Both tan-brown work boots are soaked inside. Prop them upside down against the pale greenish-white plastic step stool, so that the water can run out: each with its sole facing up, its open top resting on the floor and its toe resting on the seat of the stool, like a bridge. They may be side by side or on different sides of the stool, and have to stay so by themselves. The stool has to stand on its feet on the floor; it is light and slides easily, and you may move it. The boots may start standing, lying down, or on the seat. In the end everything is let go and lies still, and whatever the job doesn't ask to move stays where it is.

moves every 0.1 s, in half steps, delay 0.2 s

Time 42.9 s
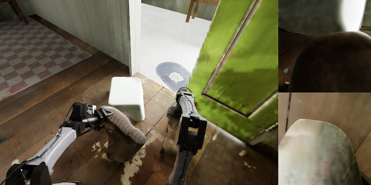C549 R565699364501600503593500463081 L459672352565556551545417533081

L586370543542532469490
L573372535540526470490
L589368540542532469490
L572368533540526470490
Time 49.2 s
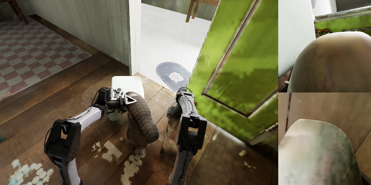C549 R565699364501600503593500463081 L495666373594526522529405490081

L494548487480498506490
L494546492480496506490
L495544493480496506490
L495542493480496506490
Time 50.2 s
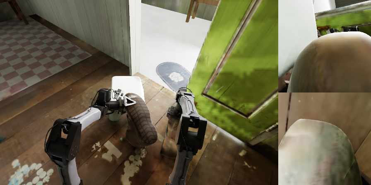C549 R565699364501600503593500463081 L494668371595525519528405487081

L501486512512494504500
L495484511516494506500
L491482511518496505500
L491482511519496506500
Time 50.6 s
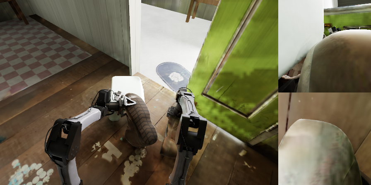C549 R565699364501600503593500463081 L494669370595526517527404498091

L484480511519494506500
L478480513519494506500
L480480514519494506500
L481478515522494507500
L484478516523494506500
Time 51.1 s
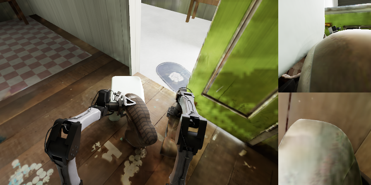C549 R565699364501600503593500463081 L494670369595526516527404499092

L485478517525492507500
L485476517525492507500
L487478519525492507500
L487478519525492507500
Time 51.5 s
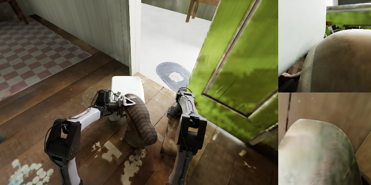C549 R565699364501600503593500463081 L493670369595526515526404501092

L487478519526492506500
L487478519526492506500
L487478519525492507500
L487476519526492506500
L487476519526492506500
L487478519526492506500
L487478519525492507500
L487478519525492507500
L487478519526492506500
L487476519526492506500
L487476519526492506500
L487478519525492507500
L485472517529492507500
L484466519532492507500
L484468519532492507500
L484468519532492507500
L487468519532492507500
L485468520532492507500
L485468520532492507500
L485468520533492509500
L485468520533492509500
L485468520532492507500
L487468519532492507500
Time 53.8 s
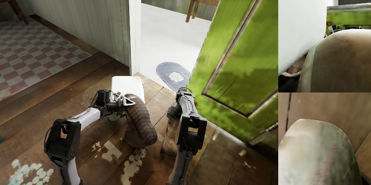C549 R565699364501600503593500463081 L493670368595526515527404501092

L487466519532492507500
L487446519532492507500
L487424519532492507500
L488426521535494508500
L490426524538494505500
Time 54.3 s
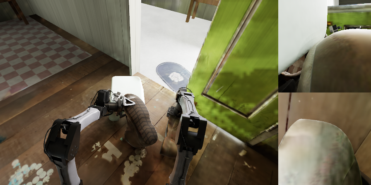C549 R565699364501600503593500463081 L493670368595527515527404503092

L491436526544494504500
L491444526547494504500
L491450526547494504500
L491450526547494504500
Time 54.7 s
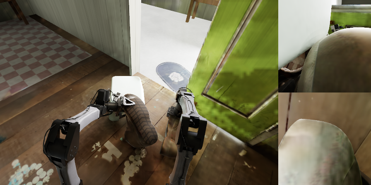C549 R565699364501600503593500463081 L492670367595529514529404507092

L490458524547494504500
L490462524547494504500
L490468524544494504500
L492474523542494505500
L492474523539494504500
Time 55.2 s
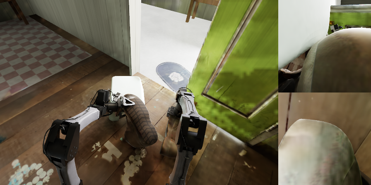C549 R565699364501600503593500463081 L492670367595529515528404505092

L490472521538494505500
L490472521536494506500
L490472521535494505500
L490472521535494505500
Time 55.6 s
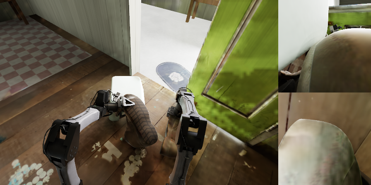C549 R565699364501600503593500463081 L492670368595527515527404502092

L490472521535494505500
L490472521533494506500
L490472521533494506500
L490472521533494506500
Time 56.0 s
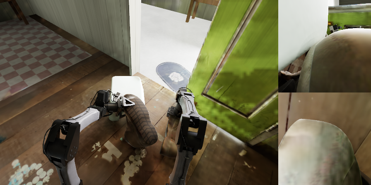C549 R565699364501600503593500463081 L492670368595527515527404502092

L493462517528494505500
L496454512522494504500
L495454513522494504500
L496456515522494504500
L497456517527494503500
L497456519528494505500
L497456519529494504500
L497456519529494504500
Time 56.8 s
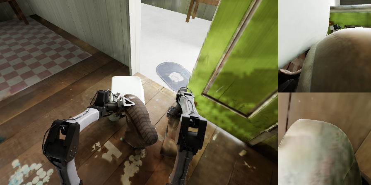C549 R565699364501600503593500463081 L492670367595528515527404505092

L497456519529494504500
L497456519529494504500
L499434520546496502500
L499414520560498499500
L497392519577500498500
L493370517590502496500
L465366512588502497500
L440362508584502498500
L447364508579504498500
L443366498575506499500
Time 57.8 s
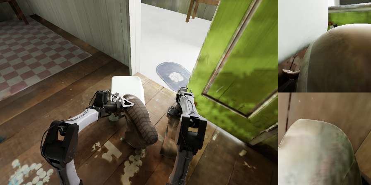C549 R565699364501600503593500463081 L489669367594528517529404500091

L469376495570510500500
L459372490569512501500
L442368490569512501500
L424362489570510502500
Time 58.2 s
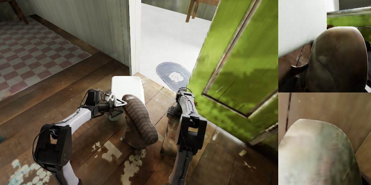C549 R565699364501600503593500463081 L479667366594529521530405497091

L446364496570510502500
L473372497570512502500
L472372488572508513500
L453366484574500522500
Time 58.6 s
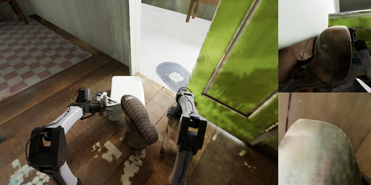C549 R565699364501600503593500463081 L468664365593529522531405498091

L460364491575500521500
L461370500576500522500
L456386496571496531500
L440394491566488542500
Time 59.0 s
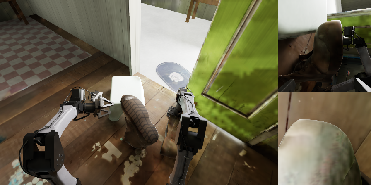C549 R565699364501600503593500463081 L462659361591533524535406497091

L423390483564482550500
L419388481563480556500
L419394478557482558500
L417408475551482559500
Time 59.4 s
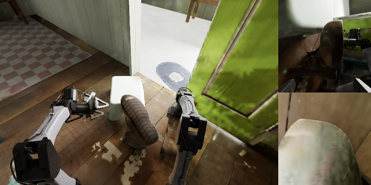C549 R565699364501600503593500463081 L453656356584544532547412499091

L414414475548482562500
L412416471545482564500
L410410472546484566500
L408408474544486567500
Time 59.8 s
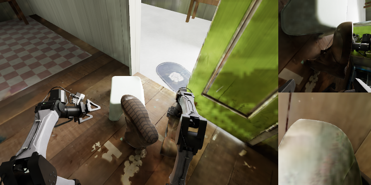C549 R565699364501600503593500463081 L441654349569561540563423509091

L430412488547494557500
L430412488546496558500
L424408485546494563500
L433406495549498556500
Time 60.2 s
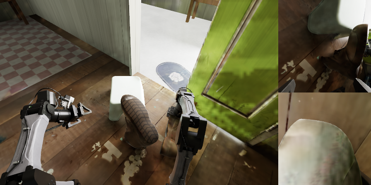C549 R565699364501600503593500463081 L430652342552574543574436520091

L428396491551498562500
L422392489551498567500
L432398496549500561500
L428390494550500565500
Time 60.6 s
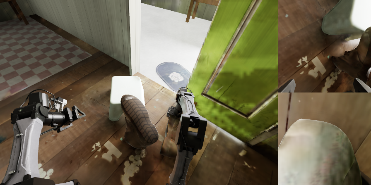C549 R565699364501600503593500463081 L422650336537581545581448527091

L421386492551500569500
L431390499550502565500
L425382494551500569500
L422378489547500575500
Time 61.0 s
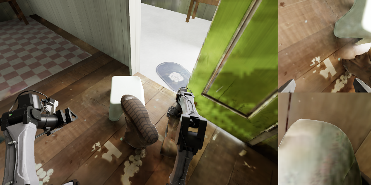C549 R565699364501600503593500463081 L414647331522585548586460531091

L430382498547502567500
L431378495545502568500
L433380495544502570500
L429376493544500570500
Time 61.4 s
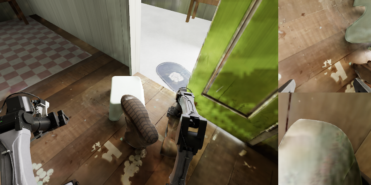C549 R565699364501600503593500463081 L406644327506586551590473535091

L444380500542504564500
L447378505542506561500
L453382506541506559500
L452382504541506559500
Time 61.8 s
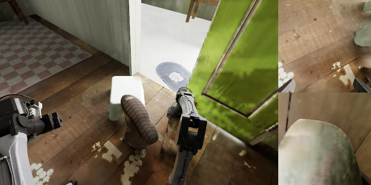C549 R565699364501600503593500463081 L400641323494585552591483539091

L455380505541506559500
L457380508541506559500
L458378510541506559500
L458378510541506559500
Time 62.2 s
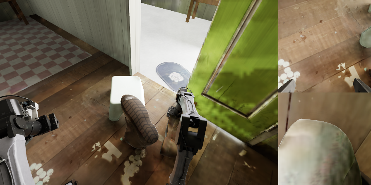C549 R565699364501600503593500463081 L397640321488585551591488541091

L456376511541506559500
L460376513542508556500
L464378518542508554500
L468378520543510551500
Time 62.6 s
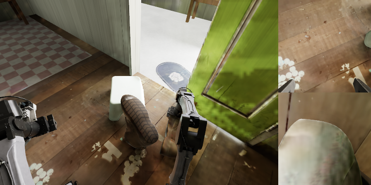C549 R565699364501600503593500463081 L395639319484585550590493542091

L470380521543510551500
L472380522543510551500
L473382521543510551500
L474390523539510546500
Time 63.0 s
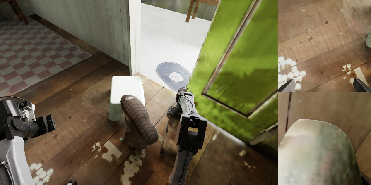C549 R565699364501600503593500463081 L394638319482584551590494542091

L477414523532508539500
L478444528523506526500
L479470529514504517500
L484480526512502511500
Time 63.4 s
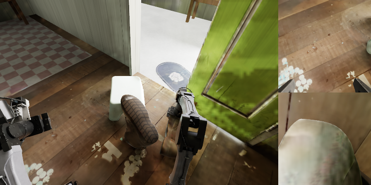C549 R565699364501600503593500463081 L393627319472574561592503539091

L488484521510502508500
L491492516507500503500
L495498511
L499504506
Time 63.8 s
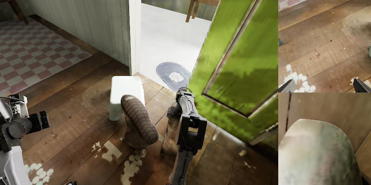C549 R565699364501600503593500463081 L391624321468569565592506538091

L500508503
L500508500
L500508500
L500508500
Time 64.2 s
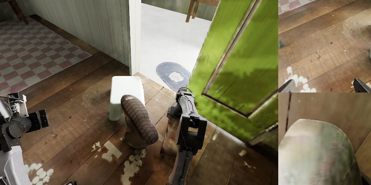C549 R565699364501600503593500463081 L390623322468567566592507538091

L502506499
L500506497
L500504497
L502502499
hold
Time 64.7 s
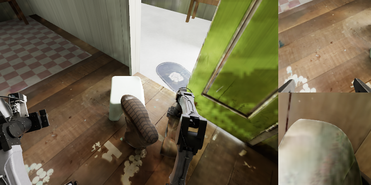C549 R565699364501600503593500463081 L390624322468568566592507538091

hold
R524478493513510501490
R547456487526518502490
R567436480537526504490
R580418481544532504490
